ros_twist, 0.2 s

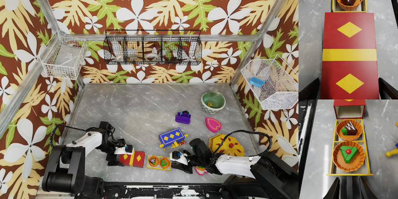R 141 -70 22, 6 76 -64, 99 -10 -2, 29. L 178 196 30, -8 -55 -83, -99 13 1, 92. Camera -117 59 888, 63 0 -78, 0 -100 0

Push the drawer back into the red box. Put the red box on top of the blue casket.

right_twist: {linear: {x: 0.000, y: 0.000, z: 0.000}, angular: {x: -0.01, y: -0.02, z: -0.01}}
right_gripper: {position: 0.019}
left_twist: {linear: {x: -0.002, y: 0.000, z: -0.004}, angular: {x: 0.01, y: -0.03, z: 0.00}}
left_gripper: {position: 0.081}
